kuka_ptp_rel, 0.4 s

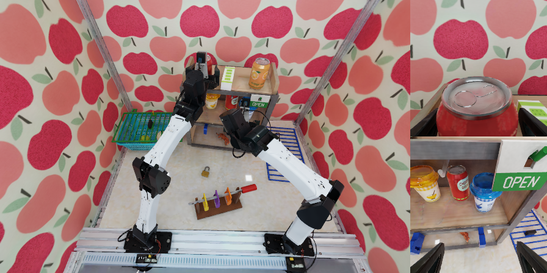R joints 48 100 111 -52 51 32, 400 -88 351, 88 -21 -43, -22 -98 4, 88. L joints -29 121 137 -5 -21 3, 562 72 501, 98 -12 16, -12 -99 0, 88. Camera -94 55 867, 62 1 -78, 2 -100 0

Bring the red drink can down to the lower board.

R: PTP_REL {A1 -1.68, A2 -1.44, A3 0.30, A4 12.31, A5 1.75, A6 -11.10}
L: GRIP(87.9)
